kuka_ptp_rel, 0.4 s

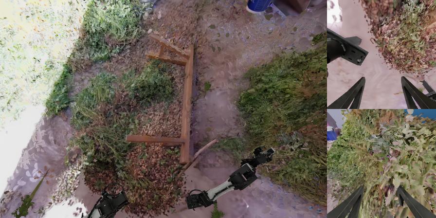R joints -68 132 72 50 0 0, 229 -925 221, 37 -91 -18, -93 -38 0, 71. L joints -67 69 55 -77 0 -102, 68 201 258, -1 1 -100, 57 -82 -1, 75. Camera 70 -101 1520, 44 -8 -89, -18 -98 0

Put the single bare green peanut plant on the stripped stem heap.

R: PTP_REL {A1 -0.07, A2 -15.69, A3 -7.99, A4 -18.80, A5 -0.09, A6 0.03}
R: GRIP(69.5)
L: GRIP(74.7)
